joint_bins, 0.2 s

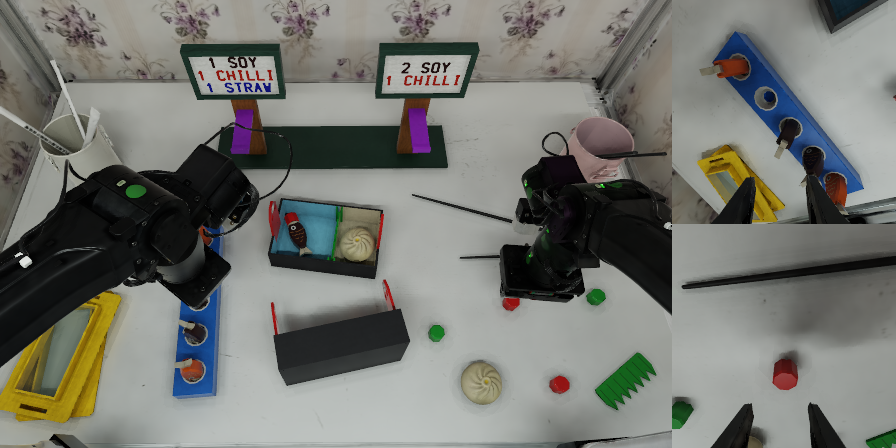R joints 4 91 58 -57 0 9, 260 -283 58, 0 0 -100, -8 -100 0, 37. L joints -32 87 71 -68 -14 5, 257 189 139, 21 16 -97, -57 -78 -25, 36. Camera 8 -9 717, 49 0 -87, 0 -100 0

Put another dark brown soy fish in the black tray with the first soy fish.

128 128 128 128 128 128 115 149 139 130 129 148 216 105
